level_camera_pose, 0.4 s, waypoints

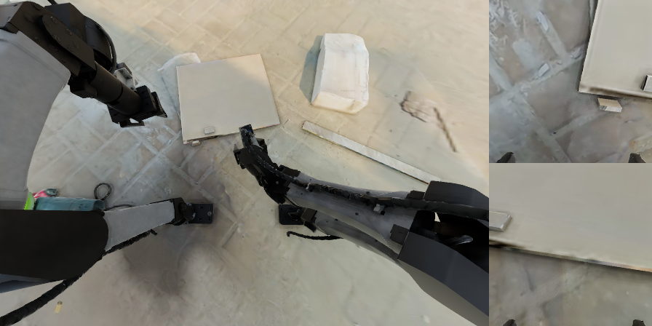R 0 480 192, -34 54 77, 92 1 39, 69. L -279 367 228, -5 99 16, 93 -1 37, 69. Camera 550, 0 97 24, 100 0 0
R500620298466554577592501539069 L430592307495599516593499537069

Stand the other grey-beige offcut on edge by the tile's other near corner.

R538620295460578549580502561068 L447606310500600501596499527068
